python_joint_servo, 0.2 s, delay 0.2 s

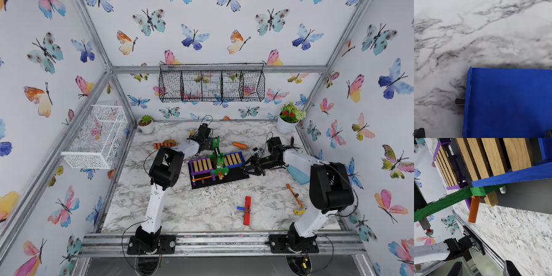R joints 7 101 63 -41 -58 28, 306 -119 114, -1 86 -51, -26 -49 -83, 34. L joints -26 132 95 -12 -12 -10, 539 87 31, 66 -8 -74, -19 -98 -5, 94. Camera -117 68 881, 63 0 -78, -1 -100 0
right.servo_j([0.124, 1.764, 1.093, -0.717, -1.014, 0.487])
right.gripper.move(0.034)
left.servo_j([-0.453, 2.307, 1.657, -0.215, -0.209, -0.173])
left.gripper.move(0.094)

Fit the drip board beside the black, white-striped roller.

right.gripper.move(0.035)
left.servo_j([-0.473, 2.306, 1.683, -0.177, -0.157, -0.182])
